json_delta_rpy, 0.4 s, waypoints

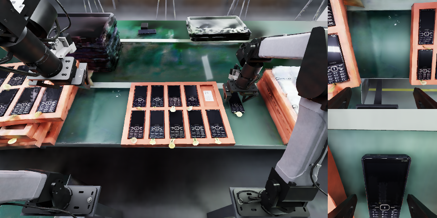R 388 -306 22, -1 0 -100, 2 -100 0, 78. L 270 279 218, 32 0 -95, -1 -100 0, 91. Camera -64 0 537, 61 1 -79, 1 -100 0

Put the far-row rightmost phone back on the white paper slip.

{"right": {"position": {"x": 0.7, "y": -3.6, "z": -2.8}, "rotation": {"roll": -0.3, "pitch": 0.3, "yaw": -0.1}, "grip": 0.74}, "left": {"position": {"x": 0.0, "y": 0.0, "z": 0.1}, "rotation": {"roll": 0.0, "pitch": -0.1, "yaw": -0.1}, "grip": 1.00}}
